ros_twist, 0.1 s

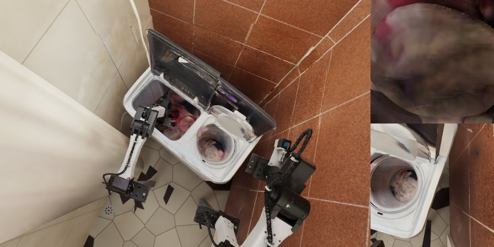R 274 -278 713, 49 -2 -87, -2 -100 2, 94. L 416 255 140, -11 16 -98, 24 -95 -19, 94. Camera 131 -22 1392, 27 9 -96, 32 -95 0

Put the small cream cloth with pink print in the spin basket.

right_twist: {linear: {x: 0.000, y: 0.000, z: 0.000}, angular: {x: 0.00, y: 0.00, z: 0.00}}
right_gripper: {position: 0.094}
left_twist: {linear: {x: -0.002, y: -0.003, z: -0.062}, angular: {x: 0.03, y: 0.01, z: -0.03}}
left_gripper: {position: 0.094}
